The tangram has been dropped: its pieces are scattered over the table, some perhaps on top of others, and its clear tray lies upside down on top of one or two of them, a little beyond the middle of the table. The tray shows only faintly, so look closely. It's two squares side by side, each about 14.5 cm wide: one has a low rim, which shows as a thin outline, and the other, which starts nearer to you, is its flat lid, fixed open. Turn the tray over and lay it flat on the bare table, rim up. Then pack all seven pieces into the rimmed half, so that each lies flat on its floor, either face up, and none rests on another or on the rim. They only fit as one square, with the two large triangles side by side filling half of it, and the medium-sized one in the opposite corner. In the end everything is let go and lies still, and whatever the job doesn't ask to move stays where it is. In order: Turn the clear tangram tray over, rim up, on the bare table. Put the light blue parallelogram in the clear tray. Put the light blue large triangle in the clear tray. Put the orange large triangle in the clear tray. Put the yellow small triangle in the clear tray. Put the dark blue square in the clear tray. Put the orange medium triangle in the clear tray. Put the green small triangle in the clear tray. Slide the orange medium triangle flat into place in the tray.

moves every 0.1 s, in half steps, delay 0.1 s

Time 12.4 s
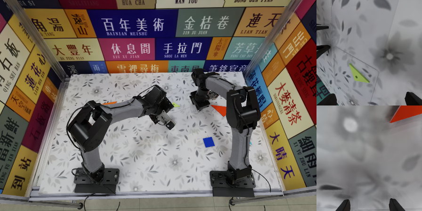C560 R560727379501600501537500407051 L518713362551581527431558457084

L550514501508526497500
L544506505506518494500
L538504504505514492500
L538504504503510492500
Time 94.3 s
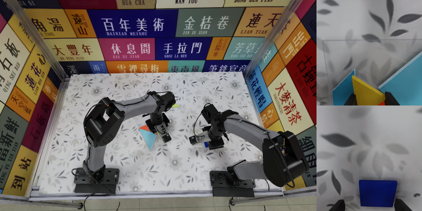C560 R569724324500600497483503598064 L507720337512598483411503455034

R493512520508500505500 L498522494498504504500
R493510520508500505500 L496524494
R491508517508498505500 L494526494496502504500
R493504516508498505500 L495528492496502504500
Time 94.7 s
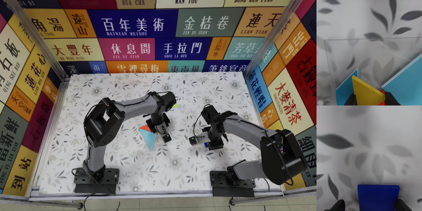C560 R569727324500600497483503598064 L507721338512598485410505456034

R493502516508498505500 L495528492496502506500
R493500516508500505500 L494526494496502506500
R493500516508500505500 L494524496496502506500
R493498516506500504500 L494524498496502506500
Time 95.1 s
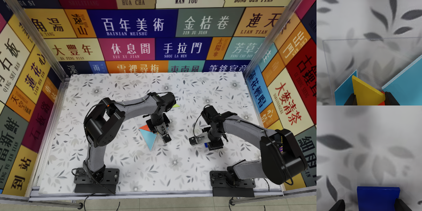C560 R569727324500600497482502598064 L507721338512598485410505456034

R493498514506500502500 L494524500496502506500
R495498510 L494524504494502506500
R495498508 L493524508494500506500
R498498504 L493524512494500506500
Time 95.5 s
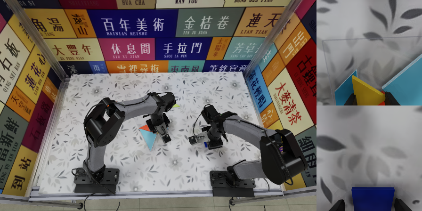C560 R568727326499600500482500598064 L507721338512598485410505457034

L495522512494500506500
L495520514494500504500
L493520512494498506500
L492520507494498506500
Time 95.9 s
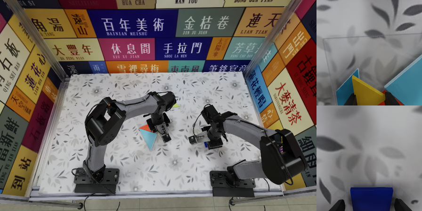C560 R568727326499600500482500598064 L507722339512598486409505458034

L494520506494498506500
L492520503494498506500
L492520503494498506500
L492520503494498506500
L494518502494498506500
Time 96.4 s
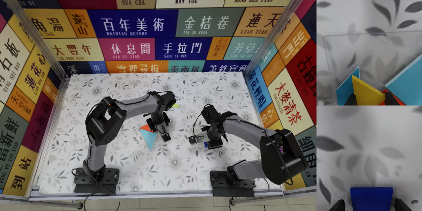C560 R568727326499600500482500598064 L507723340512598485409504458034

L496510500
L496502498
L494502494
L494504494
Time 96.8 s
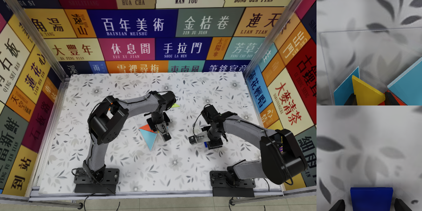C560 R568727326499600500482500598064 L507724341511598484410503457034

L494502494
L494502494
L494502494
L494502494
L494502494
L496502496
L496502496
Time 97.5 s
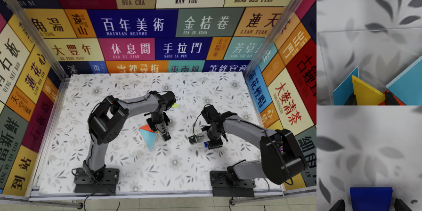C560 R568727326499600500482499598064 L507724341511598484410503457034

L496502496
L498502496
L498502496
L498502496
hold
R498502500 L498502494
R498506500 L499500490
R498508500 L497502488
R500510500 L497502484
R500514502 L497502484
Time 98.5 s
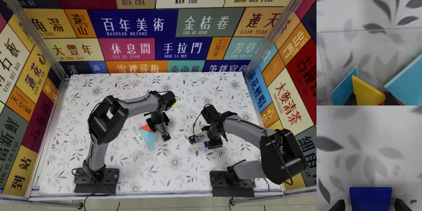C560 R568727326499600500482500598064 L507724340510598483410502457034

R498516502 L497504486
R498514502 L495504488
R498512502 L495504488
R500510502 L495504486
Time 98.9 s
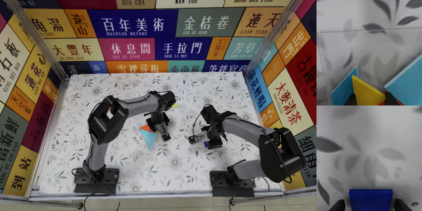C560 R568728326499600499482500598064 L507724340510598483410502457035

R500510502 L497504486
R500510500502500502478 L495504490
R500510500502500502478 L504496498
R500510498500500500488 L506494500
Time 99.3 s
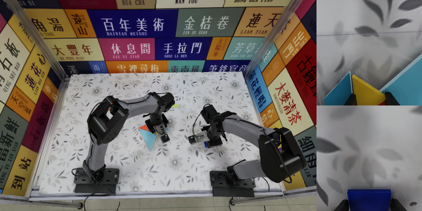C560 R568728327498600500482499598047 L505725339509598482410500457035

R500510496500500500495 L506494500
R500510496500500500495 L506494500
R502510494498500500495 L506494500
R502510494498500500505 L506494500
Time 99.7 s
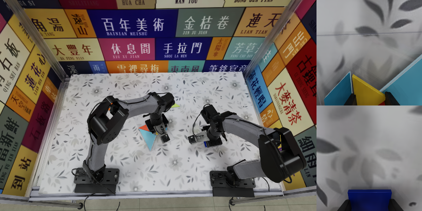C560 R568728327498600500482499598047 L505725339509598482410500456035

R502510494 L506494502
R502510494 L506494502
R502510494 L506494504
R502510494 L506494504
R501510492 L506494504
R501510492 L506494504
R500510494 L506494504
R502510494 L506494506
R502510494 L506496506
R502510494 L504496506
R502510494 L504496506
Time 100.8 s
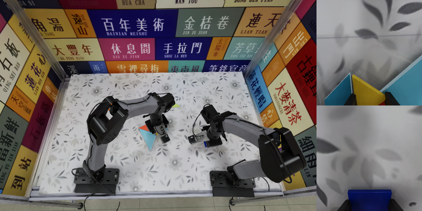C560 R568728327498600500482499598047 L505725338509598482410501457034

R502510494 L504498506
R500510494 L504498504
R500508494 L504498504
R501510492 L504498504
R502510494 L502498504
R502508494 L502498504
R502510494 L502498504
R500508494
R501510492
R502510494
R502510494
R502508494 L502500504
R501508492 L502502506500502500500
R502510494 L499502508
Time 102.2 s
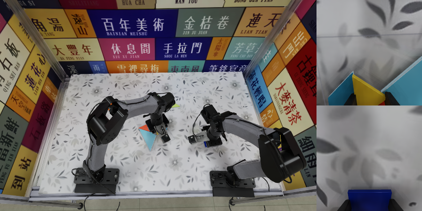C560 R568728327498600500482499598047 L506724339510598483410502457034

R502510494 L497504510500504500500
R502508494 L494508506
R501510492 L492510501
R501510492 L492510501
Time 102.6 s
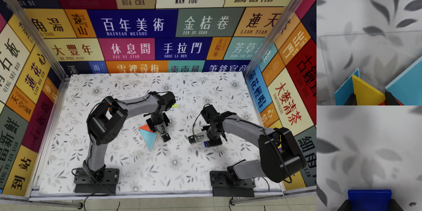C560 R568728327498600500482499598047 L507723340511598484409504458034

R502508494 L492510501
R502508494 L492510501
R502510494 L492512501
R501508492 L494510500
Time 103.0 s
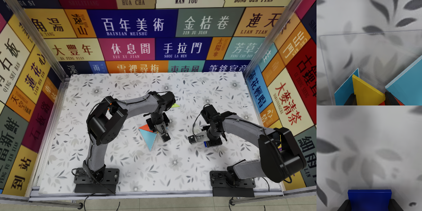C560 R568728327498600500482499598047 L507723340511598484409504459035

R502508494 L494510498
R502510494 L496510498
R502508494 L496510498
R501510492 L496510498
R501510492 L496508498
R503510492 L498504498
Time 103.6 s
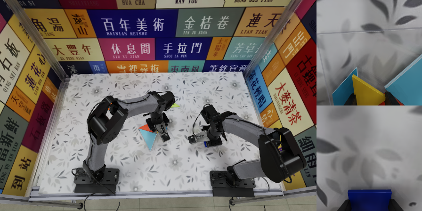C560 R568728327498600500482499598047 L506724340511598484409503459035

R502508494 L498504498
R502508494 L496504498
R502508494 L496502498
R502508494 L496504498
R501510492 L496504498
R501508492 L496504498
R500508494 L498502498
R502508494 L498502498
R502508494 L498502498
R502510494 L500500494
R502508494 L503498490500502500500
R502508494 L501498486
R501508492 L501498482
R501508492 L497502482498500500500
R502508494 L491504483494498500500
R502508494 L493504484492498499500
R502508494 L493506482490498497500
R501508492 L495506480490500497500
R500508494 L495506480492500499500
R503510492 L495506480494500500500
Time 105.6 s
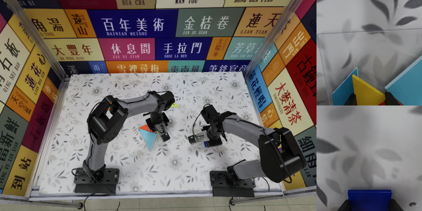C560 R568728327498600500482499598047 L507724340512598482409503458035

R502508494 L495506480494500500500
R502508494 L495506482494500500500
R502508494 L495502484
R502508494 L493498488
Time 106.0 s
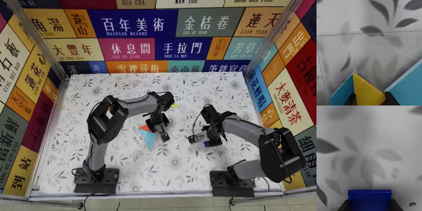C560 R568728327498600500482499598047 L506725339513597481409504458034

R501508492 L495498490
R501508492 L495498492
R501510492 L495498492
R502508494 L494498494
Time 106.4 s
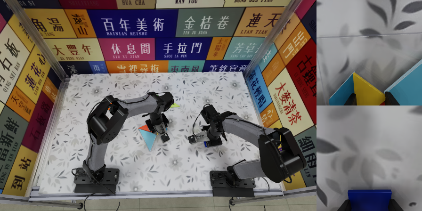C560 R568728327498600500482499598047 L506725339513597480409504458034

R502508494 L494498496
R502508494 L494498498
R502508494 L496498500
R502508494 L496498500
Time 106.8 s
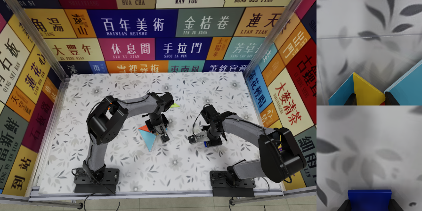C560 R568728327498600500482499598047 L506725338513597479409503458034

R502508494 L496498500
R501508492 L496498500
R501508492 L496498500
R501508492 L496498500
R502508494 L496498502
R502508494 L496498502
R502508494 L496498502
R502508494
R502508494 L498498504
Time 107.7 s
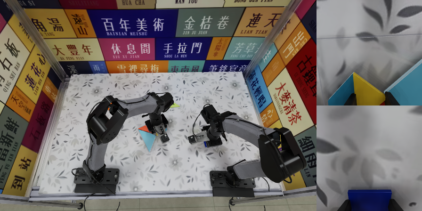C560 R568728327498600500482499598047 L506725337513597479409502458034

R502508494 L500498504
R500508494 L500498504
R501508492 L500496502498500500500
R501508492 L498494500494500498500
R502508494 L498492496490502495500
R502508494 L499492492487502491500
R502508494 L503494492485502489500
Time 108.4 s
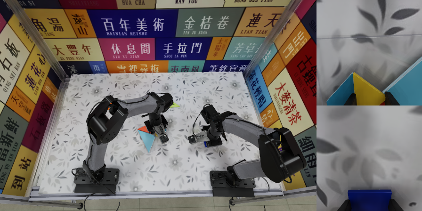C560 R568728327498600500482499598047 L504725336510596475409499458034

R501508492 L510496495487502485500
R502508494 L514498497487502485500
R502508494 L516502499485502483500
R502508494 L518502503489502485500
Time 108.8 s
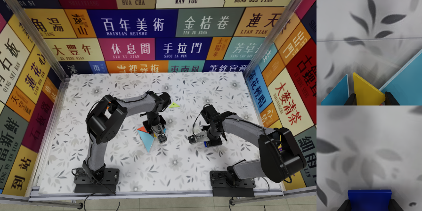C560 R568728327498600500482499598047 L503724335512595471410498457034

R501508492 L520504505491502487500
R500508494 L520504505495502490500
R502508494 L520502507497502490500
R502508494 L521502509497502488500
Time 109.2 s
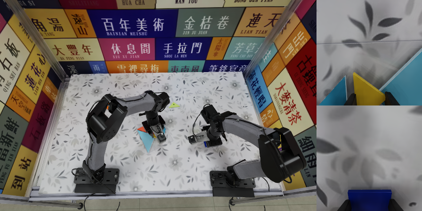C560 R568728327498600500482499598047 L502724334513594468410498457034

R502508494 L521502509499500488500
R501508492 L519500511499500490500
R501508492 L519500511501500492500
R502508494 L517500511503500492500
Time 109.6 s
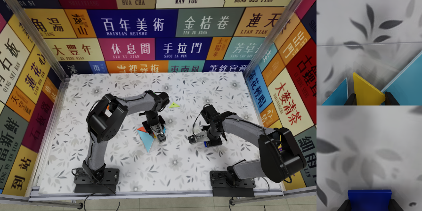C560 R568728327498600500482499598047 L504724334516592465409499457034

R502508494 L511500509504500494500
R502508494 L507500508
R501508492 L505500508
R503508492 L504500504
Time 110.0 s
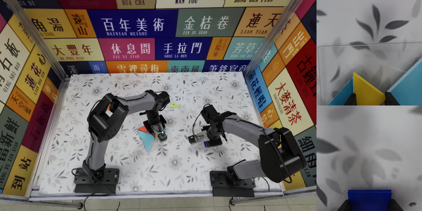C560 R568728327498600500482499598047 L505725335517592466409501458034

R502508494
R502508494
R500508494
R500508494
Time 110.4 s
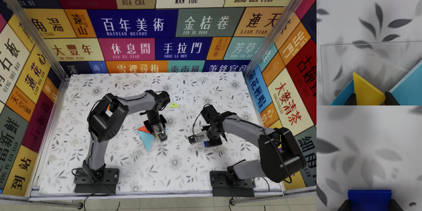C560 R568728327498600500482499598047 L505725335518592466410502457034

R502508494
R502508494 L496498504
R502508494 L494498506
R500508494 L493498510
R501508492 L491498513
R502508494 L491498515
R502508494 L491498515
R502508494 L493498514
R501508492 L495498512
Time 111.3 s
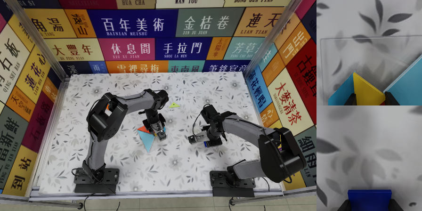C560 R568728327498600500482499598047 L504725337519592467410503457034

R501508492 L497498510
R502508494 L497498508
R502508494 L498500506
R502508494 L496500506
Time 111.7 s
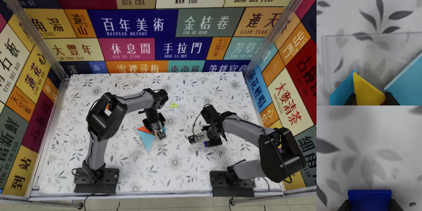C560 R568728327498600500482499598047 L504724338520592467410504457034

R501508492 L496500506
R502508494 L494502504
R502508494 L492502497498502506500
R502508494 L492502495498502506500
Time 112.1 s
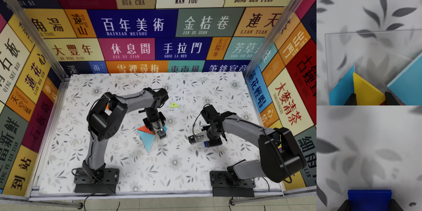C560 R568728327498600500482499598047 L505724339520592468410505457034

R501508492 L492500495498500506500
R501508492 L492500493
R502508494 L494500494
R502508494 L496500496
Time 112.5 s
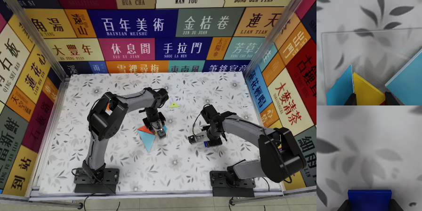C560 R568728327498600500482499598047 L504724339518593467409503458034

R502508494
R500508494
R502508494
R502508494
R502508494 L500500498498500500514
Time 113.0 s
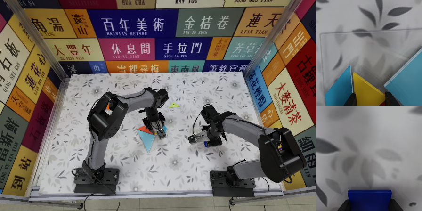C560 R568728327498600500482499598047 L504724339518593467409502458034

R501508492 L500500498500500500510
R501508492 L500500500500500500505
R500508494
R502508494
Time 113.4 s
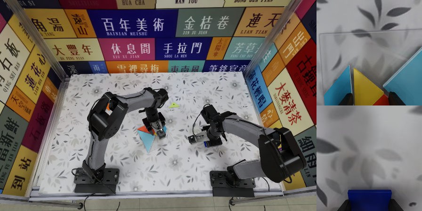C560 R568728327498600500482499598047 L503724338518593467409502458044

R502508494
R502508494
R502508494
R500508494
R501508492
R503508492
R502508494
R502508494
R502508494
R502508494
R501508492
R501508492
R500508494
R502508494
R502508494
R502492494 L502476500
R502476494 L502452500
R480456495498488502500 L483440511502488500520
R460436497498478506500 L461436522506478502520
R434430500497464508500 L436442530510462505511
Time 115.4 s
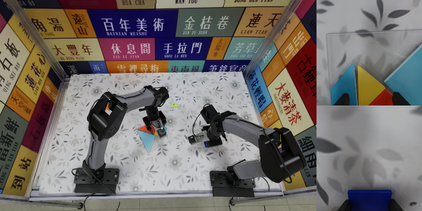C560 R567727327499600500481500598047 L503721340518593467410502456058

R418436499497456512500 L423448537512452507500
R443456490493466508500 L443466520508464507500
R443470486490466505500 L444478524507464508500
R437474486488464505500 L442484528509464509500
